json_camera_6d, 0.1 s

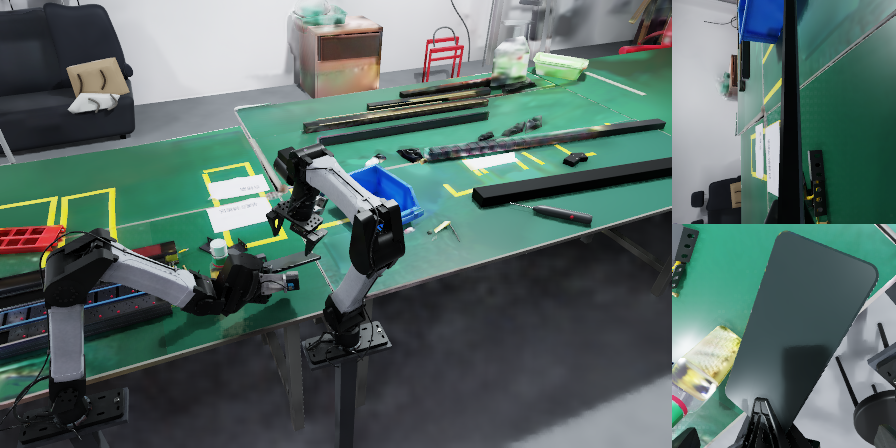R -107 43 1159, -25 75 61, 82 50 -28, 94. L -167 114 1174, 31 -26 91, 8 96 25, 8. Camera 938, 1 -81 -59
{"right": {"position": [-0.107, 0.043, 1.159], "rotation": [0.510, -0.434, 0.742, 0.823, 0.496, -0.276], "gripper": 0.094}, "left": {"position": [-0.167, 0.114, 1.174], "rotation": [0.948, 0.009, -0.318, 0.076, 0.964, 0.253], "gripper": 0.008}}

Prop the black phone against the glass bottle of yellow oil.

{"right": {"position": [-0.115, 0.040, 1.145], "rotation": [0.374, -0.547, 0.749, 0.847, 0.530, -0.036], "gripper": 0.094}, "left": {"position": [-0.181, 0.135, 1.170], "rotation": [0.912, -0.155, -0.380, 0.172, 0.985, 0.010], "gripper": 0.000}}
